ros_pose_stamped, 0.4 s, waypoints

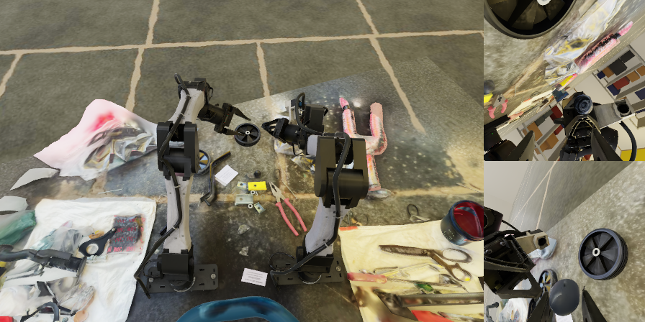R 454 -103 131, 60 71 -38, 18 -58 -80, 28. L 458 -23 137, -10 -88 -47, 69 -40 60, 50. Camera -175 20 897, 54 -3 -84, -6 -100 0
right_pose: {position: {x: 0.4542, y: -0.1031, z: 0.1309}, orientation: {x: -0.828, y: 0.070, z: -0.322, w: 0.453}}
right_gripper: {position: 0.0277}
left_pose: {position: {x: 0.4580, y: -0.0231, z: 0.1369}, orientation: {x: 0.804, y: 0.300, z: -0.231, w: 0.459}}
left_gripper: {position: 0.0496}

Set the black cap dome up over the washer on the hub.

right_pose: {position: {x: 0.4827, y: -0.0850, z: 0.1386}, orientation: {x: -0.903, y: 0.001, z: -0.316, w: 0.292}}
right_gripper: {position: 0.0172}
left_pose: {position: {x: 0.4320, y: 0.0329, z: 0.1343}, orientation: {x: 0.881, y: 0.179, z: -0.084, w: 0.431}}
left_gripper: {position: 0.0499}
